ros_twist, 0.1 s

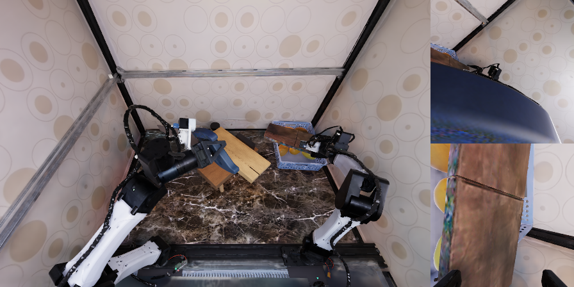R 490 -455 160, 81 1 -58, 58 -14 80, 69. L 217 61 483, 52 -86 -1, -52 -33 79, 28. Camera -121 74 891, 65 0 -76, -1 -100 -1

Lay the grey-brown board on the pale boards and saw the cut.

right_twist: {linear: {x: 0.016, y: 0.006, z: -0.042}, angular: {x: 0.00, y: 0.00, z: 0.00}}
right_gripper: {position: 0.070}
left_twist: {linear: {x: 0.000, y: 0.000, z: 0.000}, angular: {x: 0.00, y: 0.00, z: 0.00}}
left_gripper: {position: 0.000}
